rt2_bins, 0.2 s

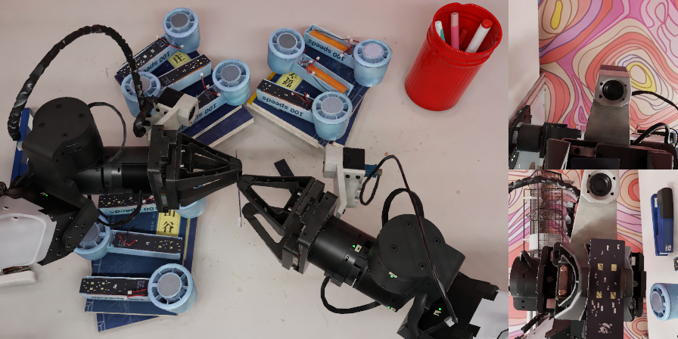R 210 -8 203, 54 84 -5, -3 -4 -100, 73. L 252 17 193, 1 -100 -4, 9 -4 100, 19. Camera -2 -3 711, 44 -2 -90, -2 -100 1

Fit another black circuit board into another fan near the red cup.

0 128 128 128 128 129 128 54 128 128 128 128 128 127 255
